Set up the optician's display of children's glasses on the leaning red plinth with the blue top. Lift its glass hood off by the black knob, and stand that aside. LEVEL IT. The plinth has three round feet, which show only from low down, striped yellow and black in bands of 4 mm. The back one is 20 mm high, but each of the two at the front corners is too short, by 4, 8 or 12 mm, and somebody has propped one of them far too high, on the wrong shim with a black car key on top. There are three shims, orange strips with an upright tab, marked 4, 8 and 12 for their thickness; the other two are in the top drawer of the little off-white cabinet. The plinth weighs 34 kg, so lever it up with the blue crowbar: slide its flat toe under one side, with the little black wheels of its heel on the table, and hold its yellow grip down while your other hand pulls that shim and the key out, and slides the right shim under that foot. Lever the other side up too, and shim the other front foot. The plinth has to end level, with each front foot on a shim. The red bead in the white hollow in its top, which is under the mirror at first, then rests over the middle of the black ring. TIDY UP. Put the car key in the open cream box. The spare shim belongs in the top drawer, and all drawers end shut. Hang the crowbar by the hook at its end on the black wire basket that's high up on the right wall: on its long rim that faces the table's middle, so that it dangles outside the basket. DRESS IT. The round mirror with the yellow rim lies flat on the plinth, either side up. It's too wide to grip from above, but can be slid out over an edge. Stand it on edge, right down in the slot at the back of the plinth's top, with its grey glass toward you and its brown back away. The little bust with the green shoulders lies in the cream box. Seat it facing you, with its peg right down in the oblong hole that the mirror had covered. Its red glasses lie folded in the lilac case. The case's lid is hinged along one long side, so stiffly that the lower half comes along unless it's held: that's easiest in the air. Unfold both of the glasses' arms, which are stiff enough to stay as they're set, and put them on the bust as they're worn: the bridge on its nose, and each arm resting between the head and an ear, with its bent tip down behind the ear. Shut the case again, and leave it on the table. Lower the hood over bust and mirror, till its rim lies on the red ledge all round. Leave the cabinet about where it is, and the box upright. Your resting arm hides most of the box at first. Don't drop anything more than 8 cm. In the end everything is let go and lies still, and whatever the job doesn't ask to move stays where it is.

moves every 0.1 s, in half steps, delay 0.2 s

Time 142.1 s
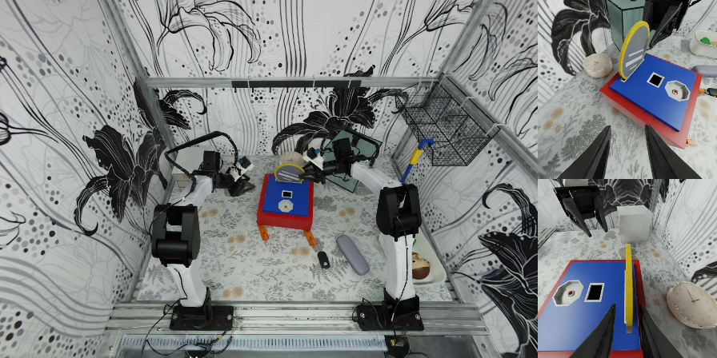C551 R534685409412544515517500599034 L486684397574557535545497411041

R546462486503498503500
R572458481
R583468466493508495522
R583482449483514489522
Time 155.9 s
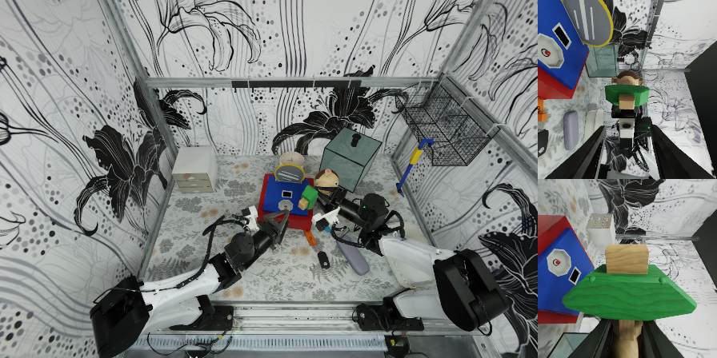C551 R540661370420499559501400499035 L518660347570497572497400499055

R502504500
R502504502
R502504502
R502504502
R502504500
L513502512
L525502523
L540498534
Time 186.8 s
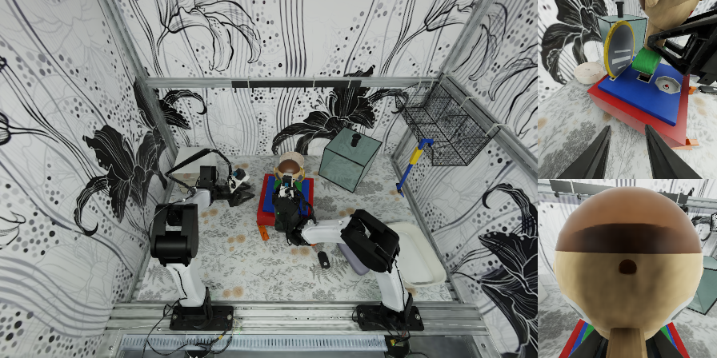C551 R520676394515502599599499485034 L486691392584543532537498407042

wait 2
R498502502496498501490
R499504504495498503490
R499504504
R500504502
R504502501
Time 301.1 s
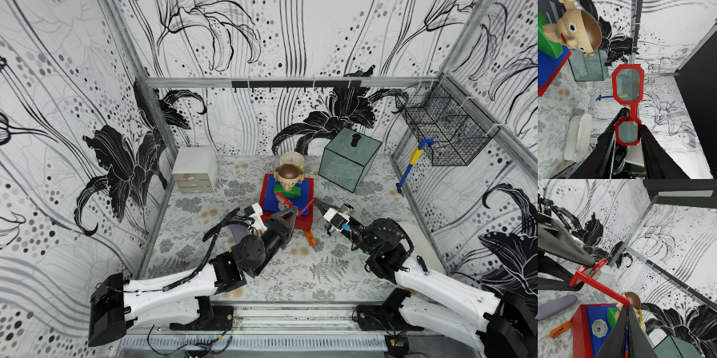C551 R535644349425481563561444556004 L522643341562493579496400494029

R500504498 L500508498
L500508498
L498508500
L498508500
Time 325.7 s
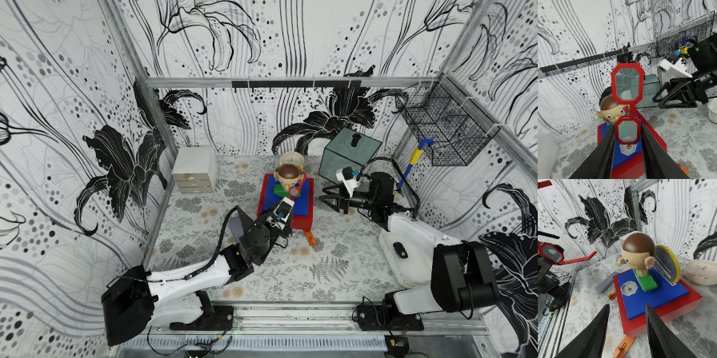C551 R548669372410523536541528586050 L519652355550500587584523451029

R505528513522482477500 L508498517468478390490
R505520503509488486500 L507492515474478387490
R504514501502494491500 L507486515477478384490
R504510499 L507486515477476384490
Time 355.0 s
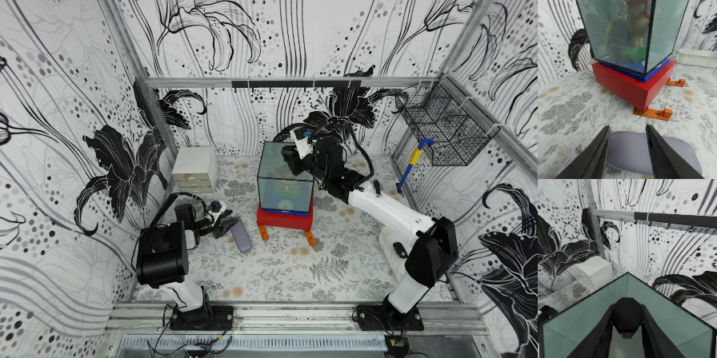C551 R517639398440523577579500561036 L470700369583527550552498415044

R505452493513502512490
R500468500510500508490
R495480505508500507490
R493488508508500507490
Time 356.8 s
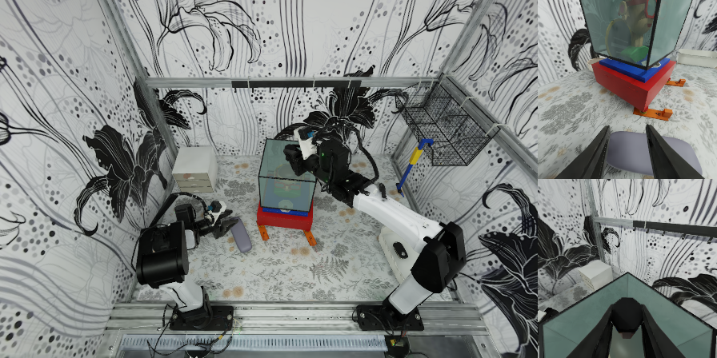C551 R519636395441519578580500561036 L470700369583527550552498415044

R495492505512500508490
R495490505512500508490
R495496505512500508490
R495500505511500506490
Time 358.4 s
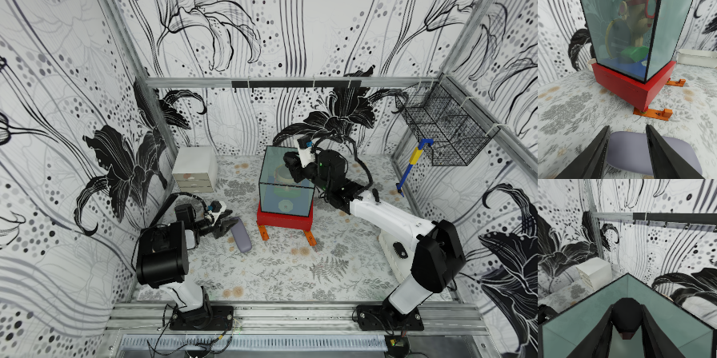C551 R519644395441518579580500560036 L470700369583527550552498415044

R495498503505498503490
R495498503
R495498503
R495498505
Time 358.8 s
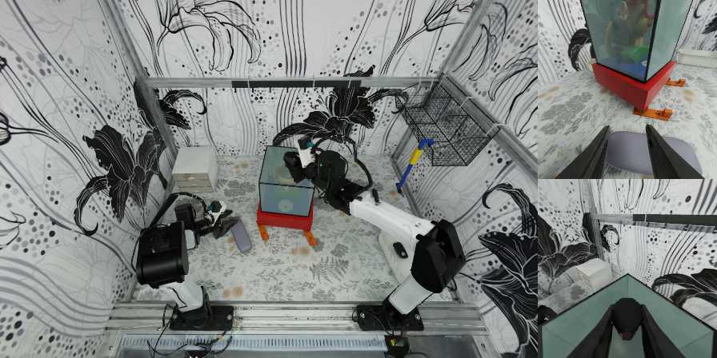C551 R519644395441516579580500560036 L470700369583527550552498415044

R497498503
R497498503
hold
hold
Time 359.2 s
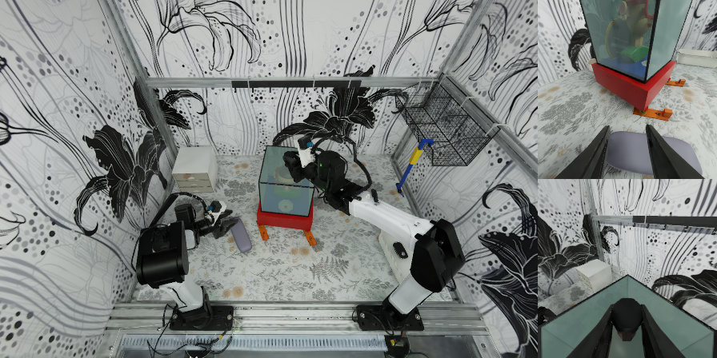C551 R518644396441515579580500560036 L470700369583527550552498415044

hold
hold
R500502498
R501502494
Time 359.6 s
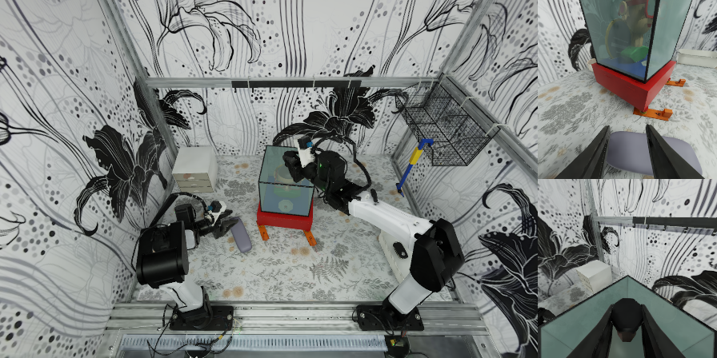C551 R518644396440514579580500560036 L470700369583527550552498415044

R502504491
R504504489
R504506489
R504506489
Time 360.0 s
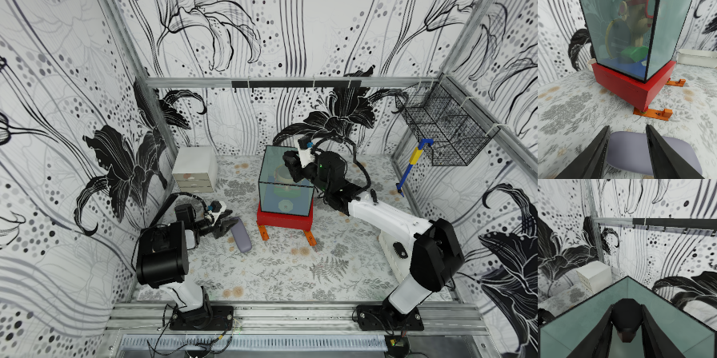C551 R518644396440513579580500560036 L470700369583527550552498415044

R504506489
R504506489
R504506489
R504506489
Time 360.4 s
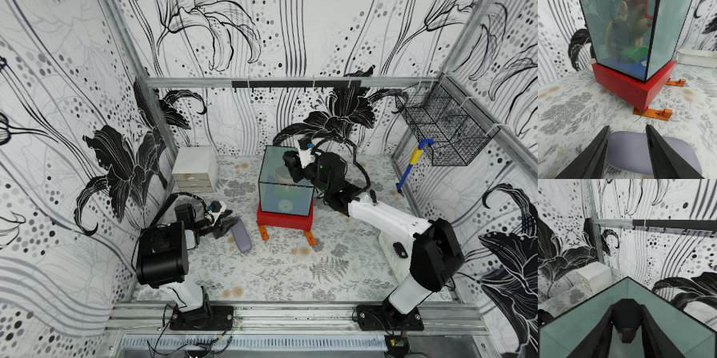C551 R518644396440512579580500560036 L470700369583527550552498415044

R504506491
R504506491
R505504493
R505504493
R503502495
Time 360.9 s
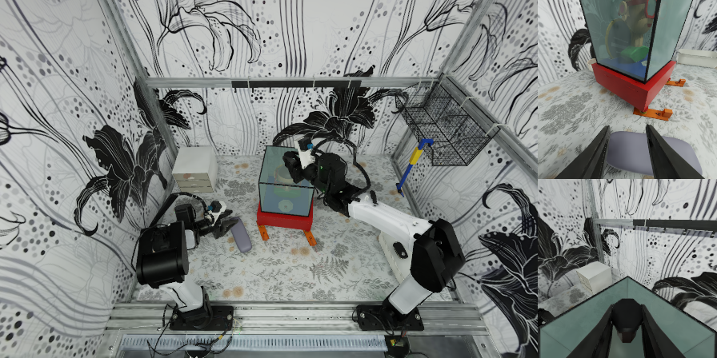C551 R518644395440512579580500560036 L470700369583527550552498415044

hold
hold
hold
hold
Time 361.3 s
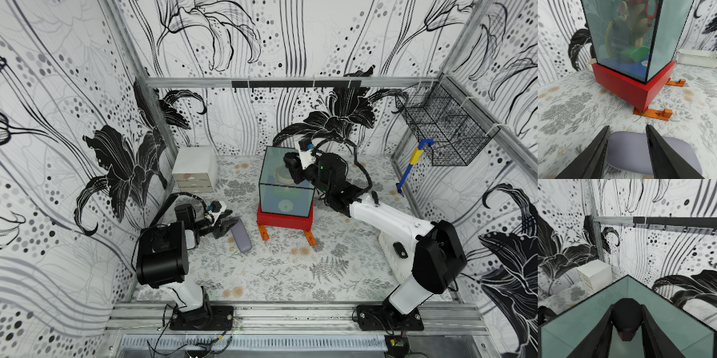C551 R519644394440514579580500560036 L470700369583527550552498415044

hold
R498500500500500500535
R500500500500500500535
R500504502500502498525
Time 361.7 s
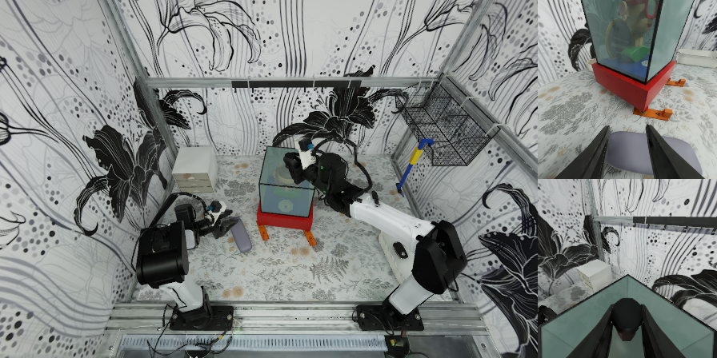C551 R519644394440514579580500560041 L470700369583527550552498415044

R500528510495504495500
R497550515488504490500
R497552515488504490500
R497550513488502490500
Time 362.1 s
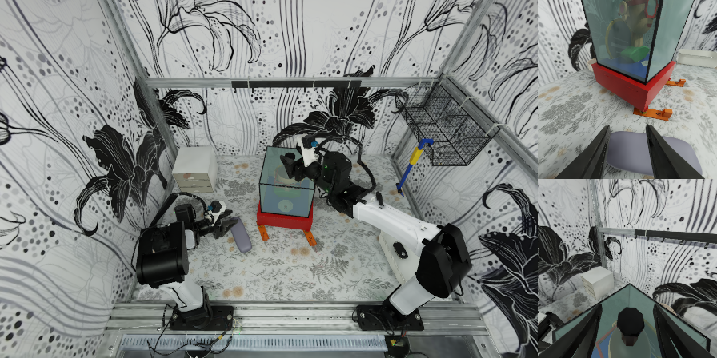C551 R519638393439507579579500562069 L470700369583527550552498415044

R509540496490502492500
R524520477495502495500
R543504452
R558492434
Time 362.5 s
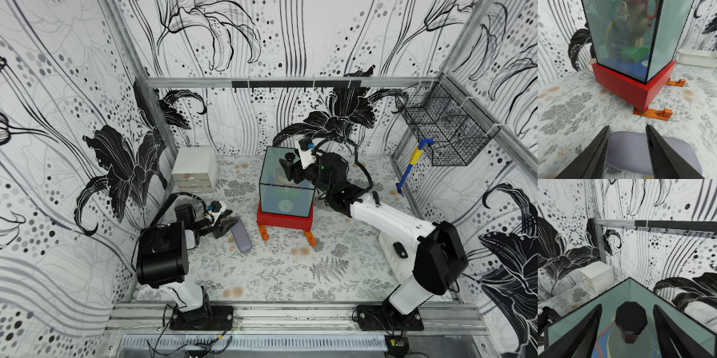C551 R518643393439513578579500561070 L470700369583527550552498415044

R549478444
R544474450
R538490459
R538508459
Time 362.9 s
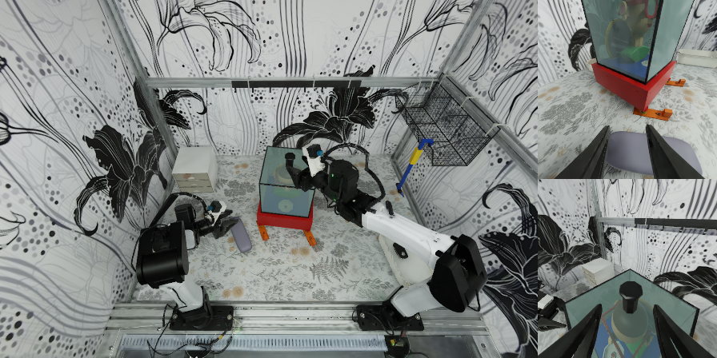C551 R524642385439513578579500561070 L470700369583527550552498415044

R535506464
R527502474
R524502478
R522506479
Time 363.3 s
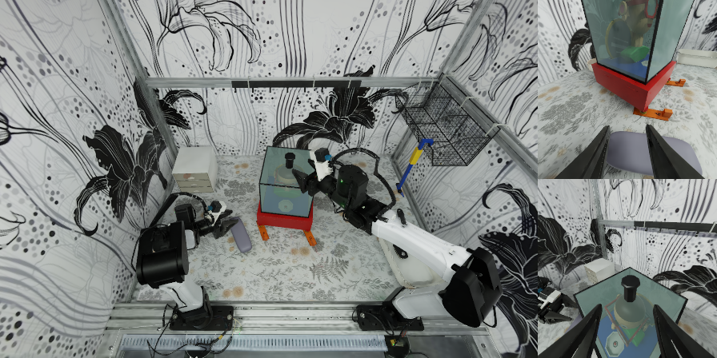C551 R528641380439513578579500561070 L470700369583527550552498415044

R524510478
R524506478
R522502479
R522502479
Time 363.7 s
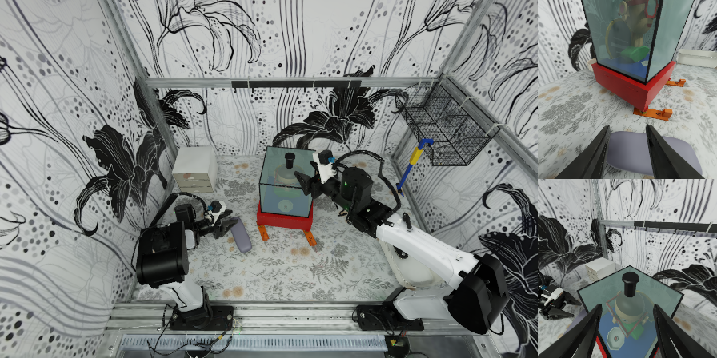C551 R530641377439513578579500561070 L470700369583527550552498415044

R517504482
R514506487
R510508492
R511510494
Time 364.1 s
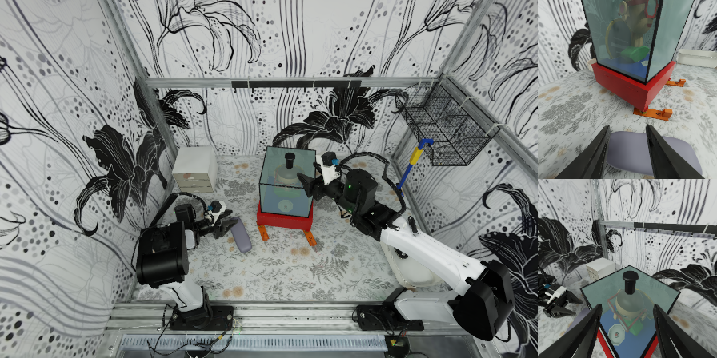C551 R532640375439512578579500561070 L470700369583527550552498415044

R511510494
R509506494
R507500496
R504498499
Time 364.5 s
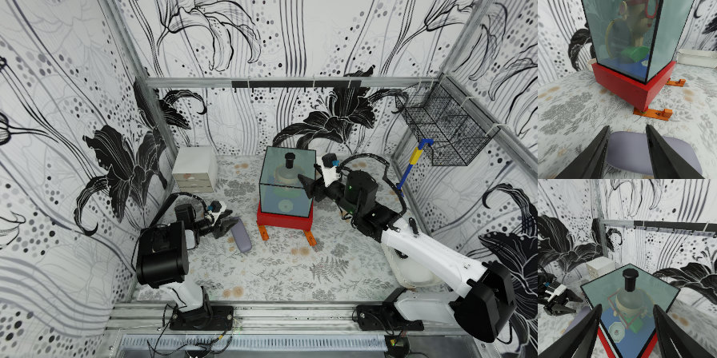C551 R532641375439513578579500561070 L470700369583527550552498415044

hold
hold
hold
hold
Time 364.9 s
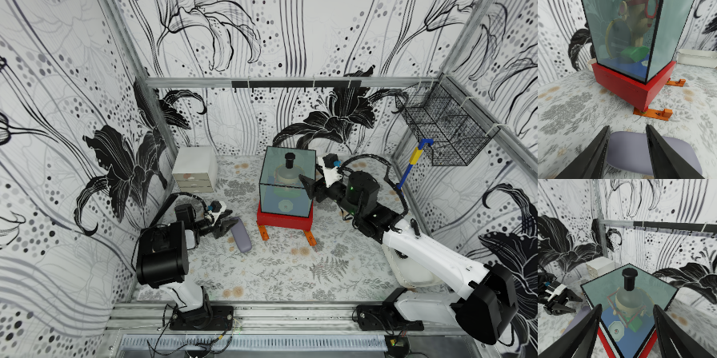C551 R533641374440513579579500561070 L470700369583527550552498415044

hold
hold
hold
hold
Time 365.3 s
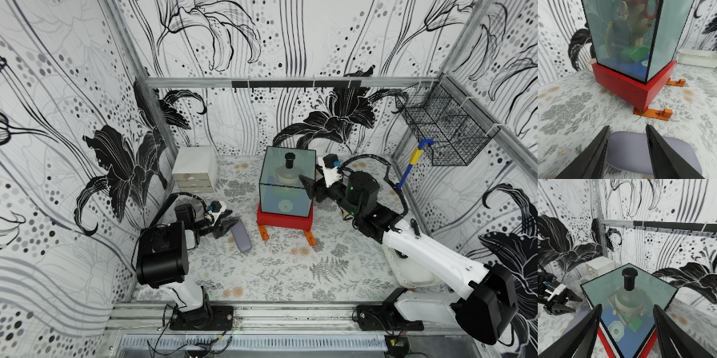C551 R533641374440513579579500561070 L470700369583527550552498415044

hold
hold
hold
hold
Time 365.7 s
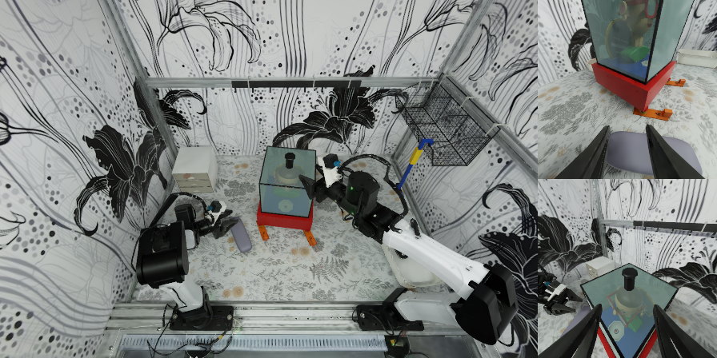C551 R533641374440513579579500561070 L470700369583527550552498415044

hold
hold
hold
hold
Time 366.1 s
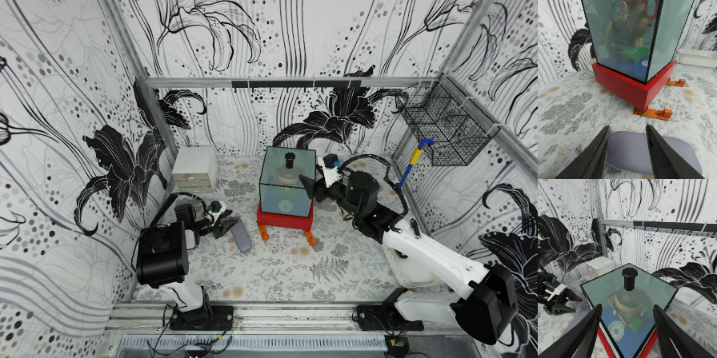C551 R533641374440513579579500561070 L470700369583527550552498415044

done
